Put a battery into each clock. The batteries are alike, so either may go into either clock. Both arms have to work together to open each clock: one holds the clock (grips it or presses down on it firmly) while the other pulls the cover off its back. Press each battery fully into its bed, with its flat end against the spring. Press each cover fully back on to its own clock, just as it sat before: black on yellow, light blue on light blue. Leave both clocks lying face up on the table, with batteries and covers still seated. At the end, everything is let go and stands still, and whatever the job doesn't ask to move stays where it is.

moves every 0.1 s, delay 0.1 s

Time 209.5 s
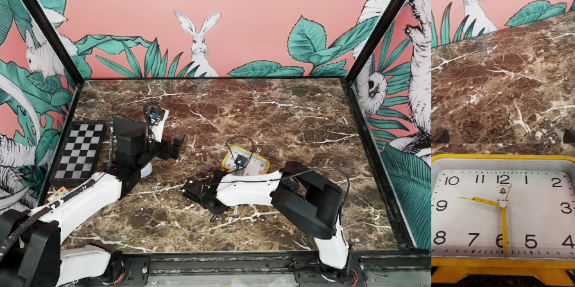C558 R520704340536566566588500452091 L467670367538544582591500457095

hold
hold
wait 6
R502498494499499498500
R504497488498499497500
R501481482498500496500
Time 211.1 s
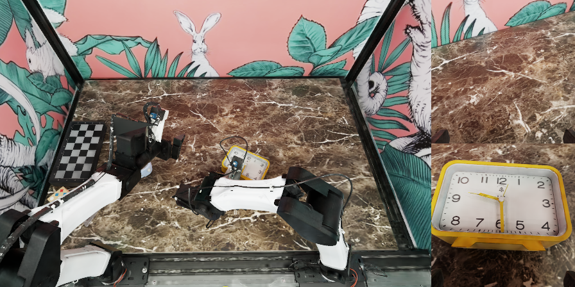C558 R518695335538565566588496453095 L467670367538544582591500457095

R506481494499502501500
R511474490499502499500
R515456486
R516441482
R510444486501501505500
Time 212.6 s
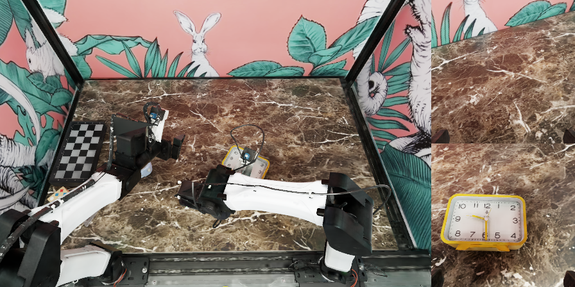C558 R523675330538565566588498452095 L467670367538544582591500457095

hold
R500501499
R500501499
hold
hold
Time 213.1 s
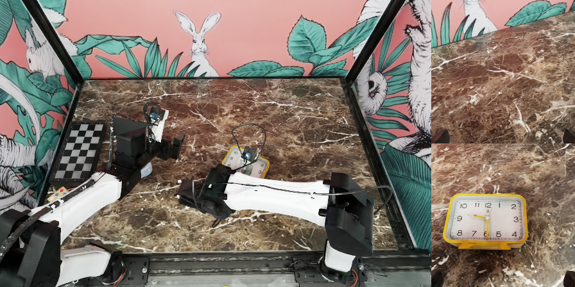C558 R523674329537565566587500451095 L467670367538544582591500457095

hold
hold
hold
hold
hold
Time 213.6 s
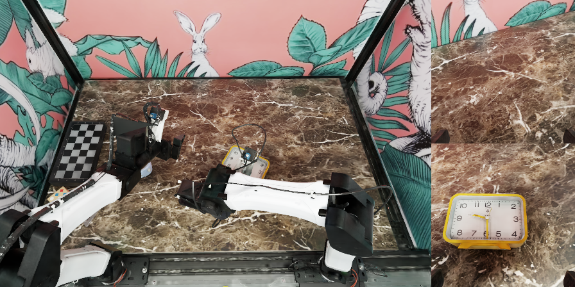C558 R523674329537565566587500451095 L467670367538544582591500457095

hold
hold
hold
hold
hold
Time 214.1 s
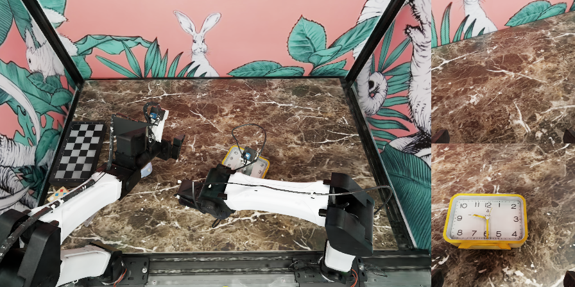C558 R523674329537565566587500451095 L467670367538544582591500457095

done
